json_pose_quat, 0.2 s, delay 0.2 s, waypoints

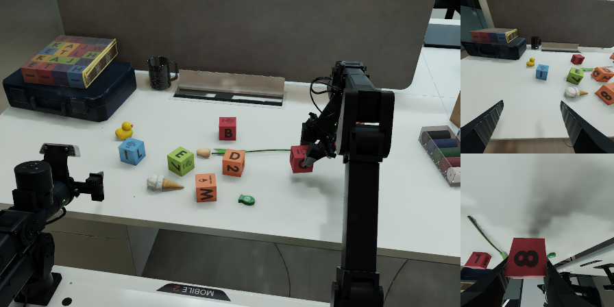R 438 -197 68, -11 41 -91, -96 -27 0, 43. L 238 300 106, 96 -1 -28, 0 -100 3, 88. Camera -461 -166 762, 78 14 -61, 17 -98 0
{"right": {"position": [0.438, -0.197, 0.068], "rotation": [0.131, -0.777, 0.592, 0.171], "gripper": 0.043}, "left": {"position": [0.238, 0.300, 0.106], "rotation": [0.014, 0.801, 0.010, 0.599], "gripper": 0.088}}

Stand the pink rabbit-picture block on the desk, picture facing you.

{"right": {"position": [0.433, -0.202, 0.082], "rotation": [0.145, -0.796, 0.569, 0.145], "gripper": 0.028}}
